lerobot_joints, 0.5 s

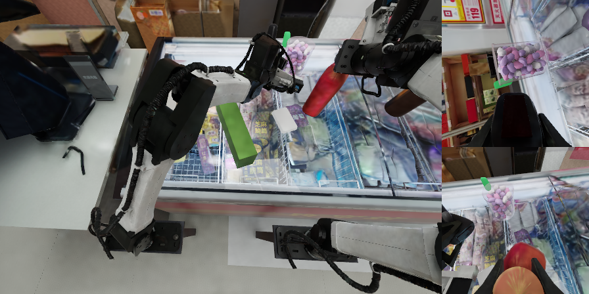R joints -8 86 69 -21 -2 0, 441 -291 221, 79 -8 -61, -12 -99 -3, 31. L joints -36 135 97 16 1 91, 537 -157 115, 75 -55 -37, -29 23 -93, 44. Camera 23 10 545, 42 3 -90, 4 -100 -2
{"right_j1.pos": -8.4, "right_j2.pos": 85.8, "right_j3.pos": 69.1, "right_j4.pos": -20.8, "right_j5.pos": -2.1, "right_j6.pos": 0.1, "right_grip.pos": 33, "left_j1.pos": -35.8, "left_j2.pos": 134.5, "left_j3.pos": 97.1, "left_j4.pos": 15.7, "left_j5.pos": 0.6, "left_j6.pos": 91.1, "left_grip.pos": 46}

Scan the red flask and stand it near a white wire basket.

{"right_j1.pos": -8.2, "right_j2.pos": 85.8, "right_j3.pos": 69.3, "right_j4.pos": -17.6, "right_j5.pos": 0.0, "right_j6.pos": -0.1, "right_grip.pos": 9, "left_j1.pos": -35.8, "left_j2.pos": 134.5, "left_j3.pos": 97.1, "left_j4.pos": 15.7, "left_j5.pos": 0.6, "left_j6.pos": 91.1, "left_grip.pos": 21}
